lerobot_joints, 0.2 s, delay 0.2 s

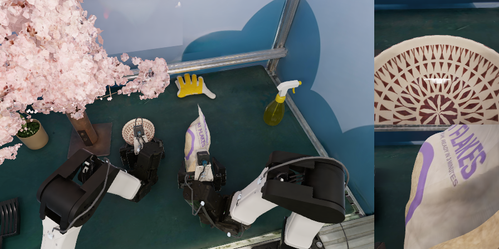R joints 59 97 21 48 60 25, 286 -116 78, 96 -9 -25, -9 -100 0, 93. L joints -43 128 57 43 -43 -18, 437 53 24, 94 6 -34, 5 -100 -2, 93. Camera -98 11 807, 59 -14 -80, -22 -98 1
{"right_j1.pos": 58.7, "right_j2.pos": 97.0, "right_j3.pos": 21.1, "right_j4.pos": 47.5, "right_j5.pos": 60.2, "right_j6.pos": 25.2, "right_grip.pos": 100, "left_j1.pos": -43.2, "left_j2.pos": 127.7, "left_j3.pos": 56.7, "left_j4.pos": 43.0, "left_j5.pos": -43.0, "left_j6.pos": -18.4, "left_grip.pos": 100}

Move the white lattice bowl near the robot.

{"right_j1.pos": 58.4, "right_j2.pos": 97.1, "right_j3.pos": 21.4, "right_j4.pos": 48.3, "right_j5.pos": 60.6, "right_j6.pos": 24.7, "right_grip.pos": 100, "left_j1.pos": -43.2, "left_j2.pos": 127.7, "left_j3.pos": 56.7, "left_j4.pos": 43.0, "left_j5.pos": -42.9, "left_j6.pos": -18.4, "left_grip.pos": 99}
